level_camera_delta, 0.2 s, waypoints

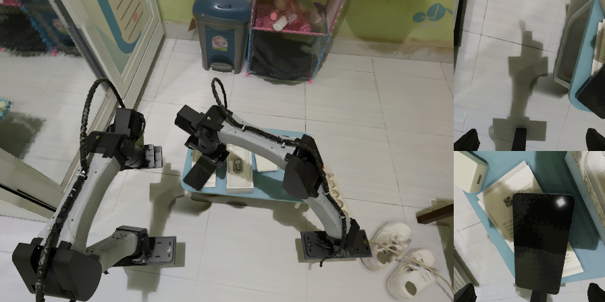R -73 748 400, -14 98 16, 84 21 -50, 93. L -255 685 344, -4 94 33, 99 1 10, 90. Camera 1061, 0 87 48, 100 0 0

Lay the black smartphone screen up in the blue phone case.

R493526498497506492501 L472497494500508500499
